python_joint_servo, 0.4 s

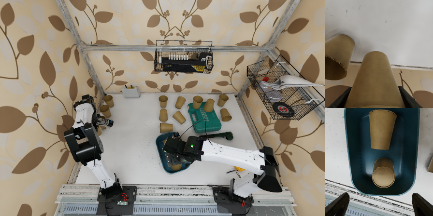R joints 70 91 78 -65 12 54, 146 -12 148, 25 12 -96, 25 -97 -6, 93. L joints 23 108 90 -65 -14 109, 334 495 117, 1 27 -96, -99 -10 -4, 67. Camera -118 63 883, 63 1 -78, 1 -100 0
right.servo_j([1.226, 1.586, 1.353, -1.132, 0.207, 0.948])
right.gripper.move(0.093)
left.servo_j([0.404, 1.878, 1.573, -1.133, -0.238, 1.901])
left.gripper.move(0.067)

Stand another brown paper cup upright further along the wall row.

right.servo_j([1.224, 1.606, 1.339, -1.144, 0.215, 0.934])
right.gripper.move(0.094)
left.servo_j([0.413, 1.886, 1.579, -1.168, -0.235, 1.910])
left.gripper.move(0.056)
